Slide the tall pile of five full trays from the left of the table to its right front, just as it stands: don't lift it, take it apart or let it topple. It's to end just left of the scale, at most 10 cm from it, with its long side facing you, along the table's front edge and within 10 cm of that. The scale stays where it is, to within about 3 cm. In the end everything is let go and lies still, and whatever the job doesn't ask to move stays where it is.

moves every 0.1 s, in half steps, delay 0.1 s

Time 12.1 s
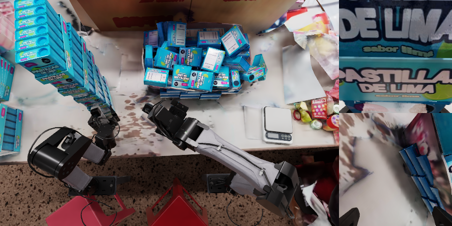C572 R498669305484580557549456575092 L418698320464523590593501537081

L487502491
L487502491
L489502491
L492502493
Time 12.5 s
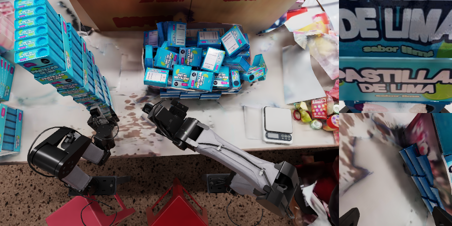C572 R498669305484580557549456575092 L417698319466523591594500535081

L492502493
L492502493
L494502494
L494502494
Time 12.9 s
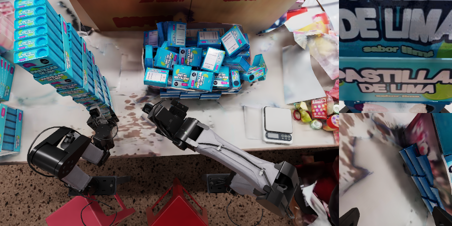C572 R498669305484580557549456575092 L417698319467523591594500534081

L494502496
L494502496
L494502496
L494502496
L496500498
L496500498
L496500498
L496500498
L496500498
L496500498
L496500498
L500500494500494500490
L505500490500492500490
L507500488500488500490
L509500485498486500490
L511500485498486500490
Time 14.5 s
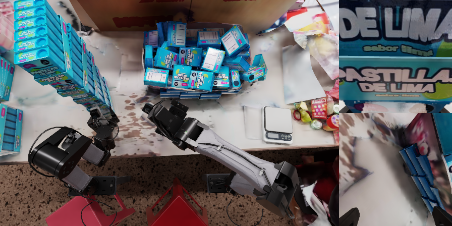C572 R498669305484580557549456575092 L417698318465523591593501536081

L511500485498486500490
L513500487498486500490
L515498487498488500490
L517498487498488500490
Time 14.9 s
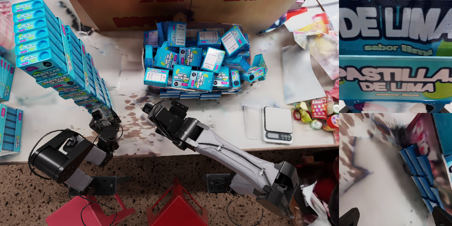C572 R498669305484580557549456575092 L419698316460523589591501541081

L519498487498488500490
L521498488498488500490
L523496488498488500490
L523496486498492500490
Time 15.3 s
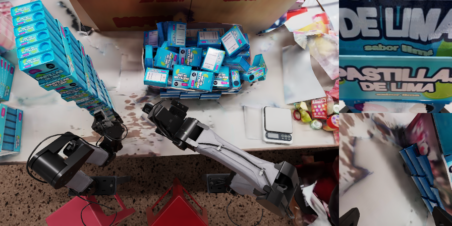C572 R498669305484580557549456575092 L421698315455523586589501546081

L521496484
L519496485
L517494487
L517494489
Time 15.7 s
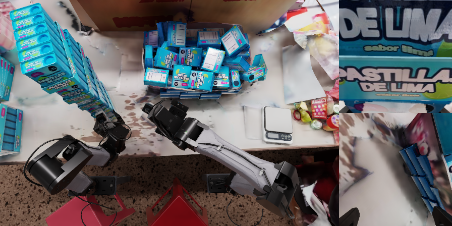C572 R498669305484580557549456575092 L422698313452523585587501549081

L512498495
L506500500
L506502502
L506502502
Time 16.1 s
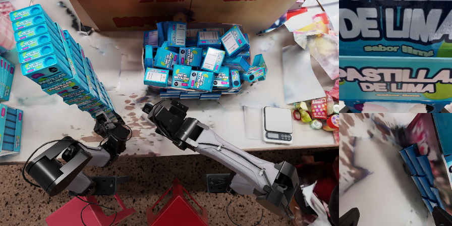C572 R498669305484580557549456575092 L422698312452523584587501550081

L506500502
L506502502
L508502503
L508502503
L508500503
L506500502
L506500502
L506502502
L506502502
L506500502
L506500502
L506500502
L506500502
L504500502
L504500502
L504500496500504500514
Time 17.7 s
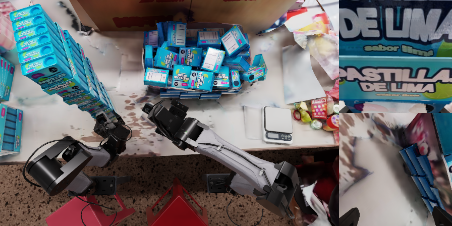C572 R498669305484580557549456575092 L422698312452523584587501550081

L505498490500504500512
L505498488500504500510
L497498488500502500500
L500496478500506500500
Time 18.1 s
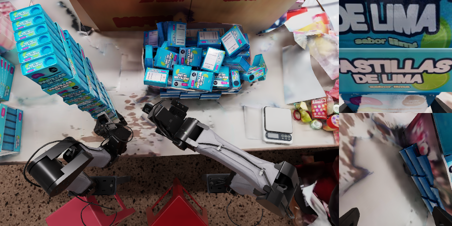C572 R498669305484580557549456575092 L424699312454523585588501548091

L506494468500512500500
L513490459500518500500
L517484455502520498500
L515484457498520504500
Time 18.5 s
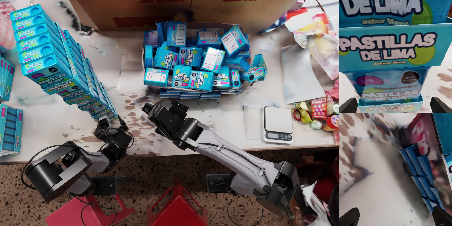C572 R498669305484580557549456575092 L427699307460524589591503540091

L511486459493518510500
R486504497502500502500 L495486465484512523500
R472510496504500504500 L480488468477506534500
R446520492507498509500 L462486469471502542500
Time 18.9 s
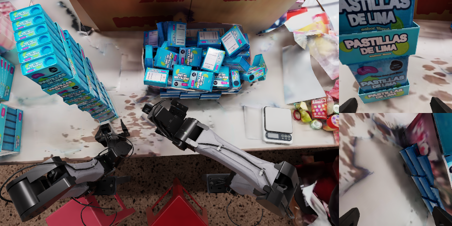C572 R498669304484581557548456576092 L431695301469525592595505530091

R426526494513500515500 L456484473466500548500
R438518503513504515500 L463486479471500540500
R435512509519508519500 L454484478469500538500
R429506513522512524500 L444482474465500535500
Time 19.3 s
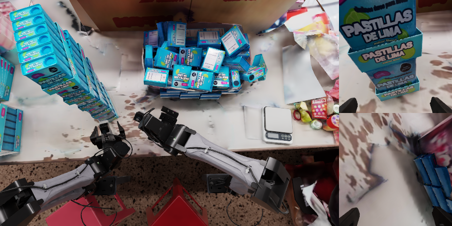C572 R489675300479580556544457579092 L427691298467530589594521528091

R421508510522512526500 L442470473465500531500
R413514507522512530500 L438464471467502517500
R413512509523514534500 L433470465463504511500
R415508510523516536500 L429474460464504503500
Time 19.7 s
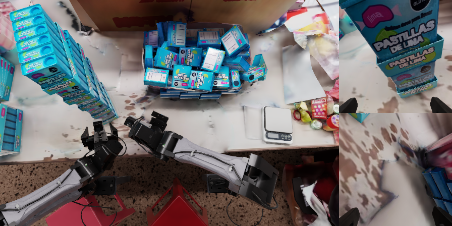C572 R477680298473575560547456576092 L420684295463536585591531527091

R413506509521516538500 L435474461464504495500
R411504511521518542500 L441476461467504489500
R413502513521518544500 L449476464471504484500
R411502511520518548500 L452476468473500482500
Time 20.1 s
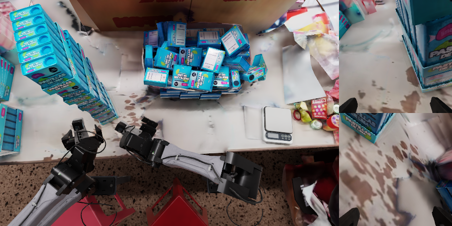C572 R464686296465568565553457573092 L407677290461547579592527529091

R407498511518520552500 L456474473475498480500
R415492512516520551500 L463472479481498481500
R411490509516520553500 L463470483484496479500
R405480511515520559500 L463470487484494479500
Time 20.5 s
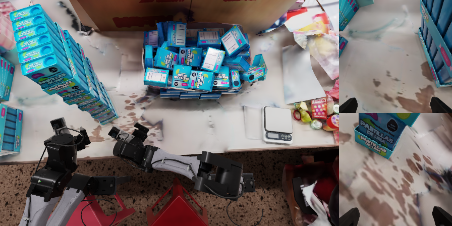C572 R452695293458559569562463569092 L396671286458560568590521538091

R411468511514518557500 L471474492485496481500
R411468515513518561500 L470470496490494477500
R414468519511520563500 L468470498492494475500
R426468520510520557500 L470470500496494480500
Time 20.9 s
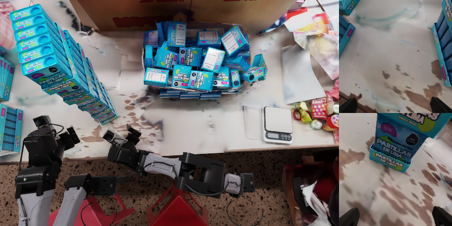C572 R441698292451549572569472566092 L389668284457569558587516546091

R440470529508520551500 L478472504499498482500
R451464538509520545500 L486474505503504484500
R456462545509520543500 L484472505505502484500
R467468544507518537500 L486472505507502488500
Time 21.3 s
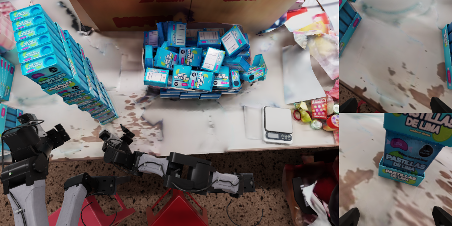C572 R433700294447540575576482563092 L382666283459575551584510554091

R479470535506516531500 L497476508507506492500
R487470535506516527500 L499478508506508494500
R491468539504516522500 L498476506508506495500
R493470544504516522500 L492474505508504495500
